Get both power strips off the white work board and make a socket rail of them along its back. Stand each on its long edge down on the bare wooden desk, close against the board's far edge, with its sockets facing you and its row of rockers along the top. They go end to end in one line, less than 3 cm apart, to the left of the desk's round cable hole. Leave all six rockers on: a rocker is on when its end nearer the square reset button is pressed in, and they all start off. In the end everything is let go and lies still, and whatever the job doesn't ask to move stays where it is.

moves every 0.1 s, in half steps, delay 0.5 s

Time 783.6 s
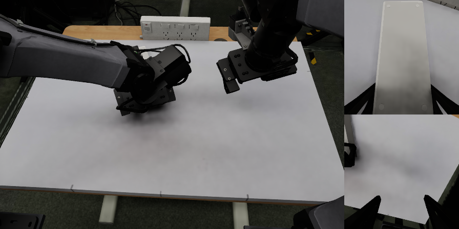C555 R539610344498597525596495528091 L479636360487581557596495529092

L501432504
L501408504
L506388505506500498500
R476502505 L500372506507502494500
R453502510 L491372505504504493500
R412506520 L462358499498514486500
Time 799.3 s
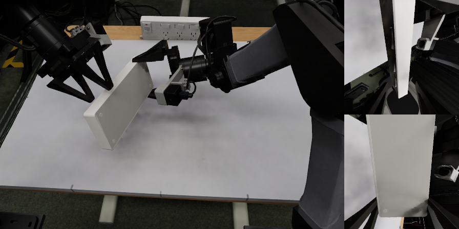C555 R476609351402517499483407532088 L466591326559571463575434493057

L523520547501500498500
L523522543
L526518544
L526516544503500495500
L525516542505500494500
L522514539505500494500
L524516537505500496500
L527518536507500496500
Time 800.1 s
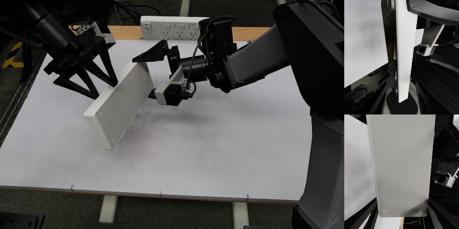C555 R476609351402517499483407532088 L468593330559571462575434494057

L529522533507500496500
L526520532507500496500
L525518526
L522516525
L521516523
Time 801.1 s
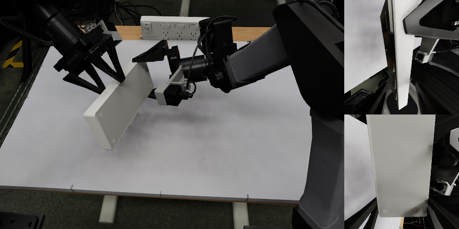C555 R476609351402517499483407532088 L470595333560570462574433494057

L504496501
hold
hold
hold
hold
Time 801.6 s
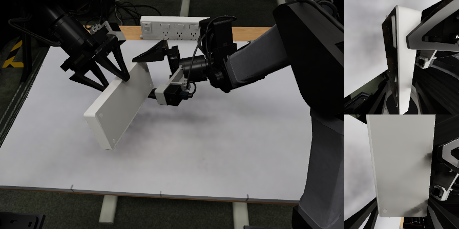C555 R476609351402517499483407531088 L472597337561570464574433494057

L499500496498500501492
L501500496498500501492
L501500496498500501460
L499502496498500501460
L501500496499500498468
L501498496499500498468
L501500496499500498468
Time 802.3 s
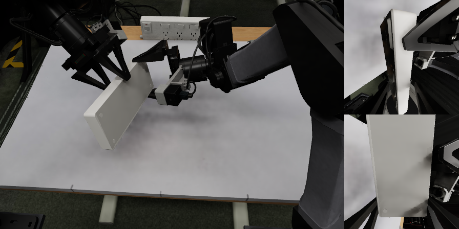C555 R476609351402518499483407531088 L473597337561570464573432493049

hold
hold
hold
hold
hold
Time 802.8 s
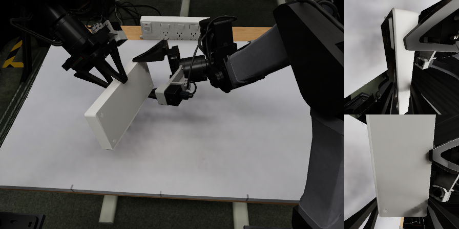C555 R477609350402517499483407532088 L473597336561571464574433493033

R499498502
R499496502 L499496498
R497496503 L499496498
R497496503 L499496498
R499496502 L499496498
R499496502 L499496498
R499496502 L499496498
R499496504 L499496498
R499498502502500501514 L499496498
R499498502502500501505 L499496498
L499496498
L500496500
L499496498
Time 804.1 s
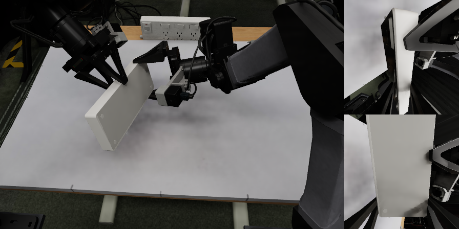C555 R477609350402518499483407532088 L473598336561570464574433494033

L500496500
hold
hold
hold
hold
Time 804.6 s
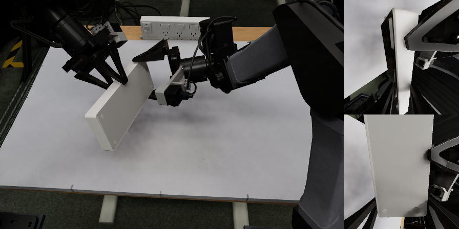C555 R477609350402517499483407532091 L473598336561570464574433494033

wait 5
R506502500
R512504498
R527502498
R543498497
R564496497493500498500
R574494490489500497500
R574492482487496498500
R568492475485494498500
R543500470483494499500 L494494493501492502490
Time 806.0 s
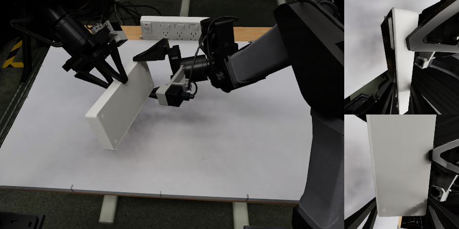C555 R478608352401516500484405527091 L473597336562570464573432493033

R524504468481494499500 L487488485501486504490
R509504466479494500500 L473486500502468506490
R505504469479494500500 L462488520505454509490
R506502473479496500500 L458500554507442510490
R507502475481496499500 L453512581510436514490
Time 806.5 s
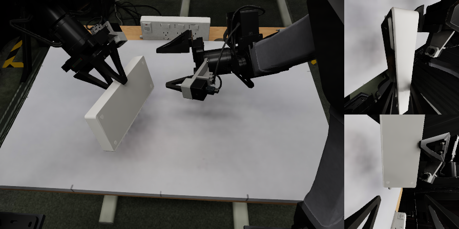C555 R492606355402517504484404523091 L473597336561570463574433494033

R506502477483496499500 L451522600511432515490
R506506484485498498500 L451524607512432517490
R516498470482504501500 L452522611513430517490
R525484459481512506500 L451520615515430516490
R517480453467528516500 L451518621515428516490
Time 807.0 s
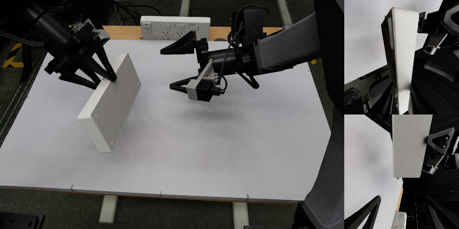C555 R492606353401517501484404524091 L467592335566572476575435513033

R502478464459540523500 L449516628517428516490
R481482491452552529500 L447518635519428515490
R468474518451562532500 L446520640520426517490
R457468532452568535500 L445522648520426517490
R460472541451574540500 L445526657518424518490
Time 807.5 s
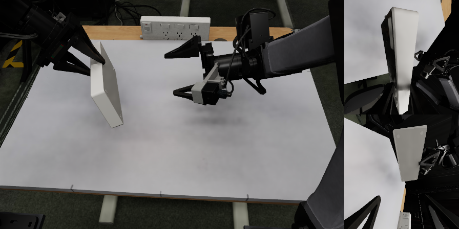C555 R495604345401515503487408536091 L459595349563578500571443541033

R466482552448578541500 L445526669520424519490
R471498557443580540500 L443520678525422520490
R475508562443582540500 L440514683527422519490
R480514565441584539500 L437512686529422519490
R483522570441584539500 L436516689527422519490
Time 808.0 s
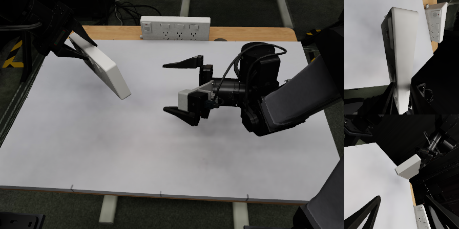C555 R489603340403507525511423563091 L452598364551583521557449565033

R484520578443586538500 L433520687527424519490
R483526589443586538500 L435524685527430519490
R484538591440586537500 L435526678525434520490
R492552592443580532500 L437528659522442518490
R498562590446574529500 L439530637520450517490
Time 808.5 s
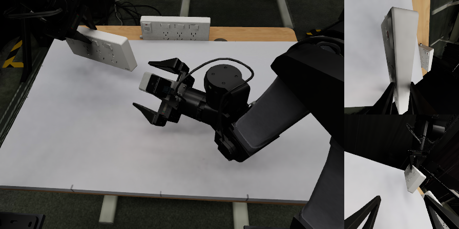C555 R478604345417506556547453575091 L447603387532587537534453581033

R510564581460558520500 L441530603513462517490
R516562568472544513500 L446526583513470515490
R519550542483530507500 L447518560511476515490
R516536524491522505500 L449512545511478515490
R517520520497520505500 L451508540513480515490
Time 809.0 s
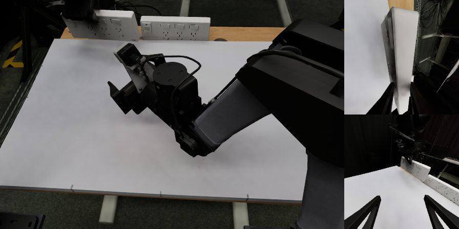C555 R469606360442515580579488560091 L444609415516586549513449585033

R515514521501518504500 L454508541515480514490
R514512519501518504500 L454508543514480512490
R513508515503516503500 L454508543514480512490
R510496512504512505500 L458508542514482512490
R505486509506506507500 L467502537516486510490
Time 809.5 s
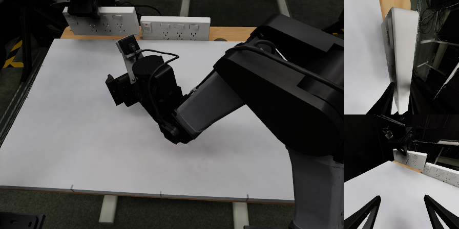C555 R469613365451524584586498551091 L443611420512587548510451586033

R499484504506502505500 L480490531517490507490
R498490501 L493482525514496506490
R498496501 L498488513509498503490
L501494504
hold
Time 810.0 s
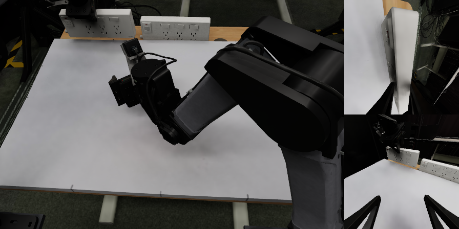C555 R471615367457525587590499544091 L438614422506587549506451587032

R498502499 L503500497
R498504499 L505502494
R498504499 L504502493
R498502499 L505500494
R498502499 L501496496
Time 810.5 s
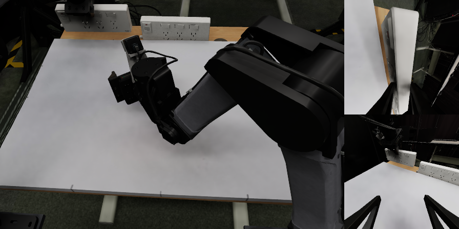C555 R471614368458522588590499544091 L437612426503584555505445583032

R498504499 L501494498
R499504498 L501494498
R499504498 L501494498
R499502498 L502492499
R499504498 L502492499
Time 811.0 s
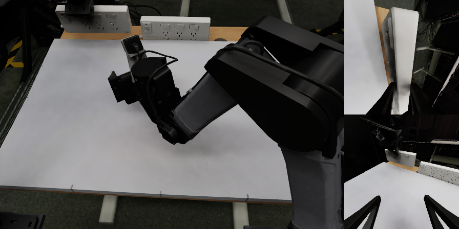C555 R471614368458522588590499544091 L437613425502584554505446584032

L509504503
L519516507
L519528509
L520538511498500499490
L518542511
L513550509494500500490
L511552507494500502490
L511544507
L510538505496500501490
L509542503
L509544502
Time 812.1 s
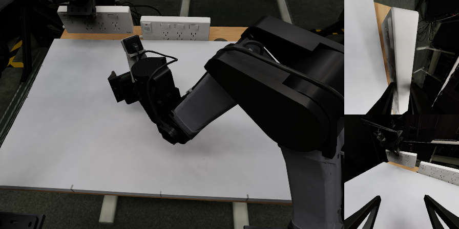C555 R471614368458522588590499544091 L438615425503584554505446584032

L509550502494502500490
L508552500494502500490
L508548500494500500490
L508548500494500500490
L508540500
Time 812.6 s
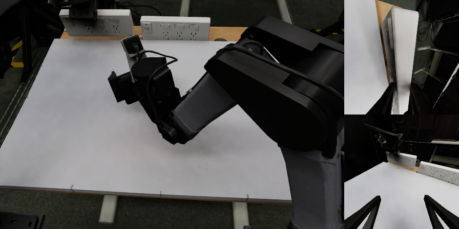C555 R471614368458522588590499544091 L438617426503585553505447584032

L508540500
L508540500494502502490
L508540500494502502490
L508538500494502502490
L508530498
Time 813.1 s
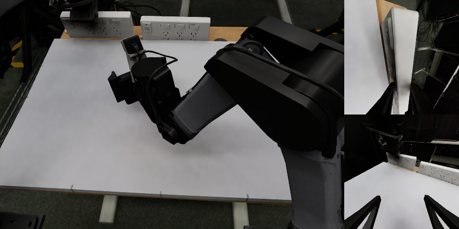C555 R471614368458522588590499544091 L438618426502585553505447584032

L504514499
hold
hold
hold
hold
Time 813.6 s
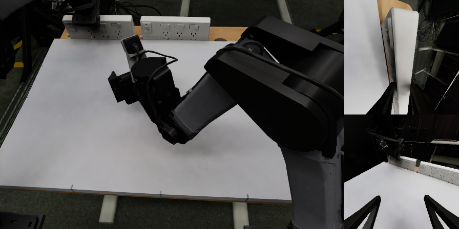C555 R471614368458522588590499544091 L439624426502586551505449586032

L500500500
L500500500500500500514
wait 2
L498504494496500501490
L498506492496500501490
L498506492496500501494
L498506492
L498506492
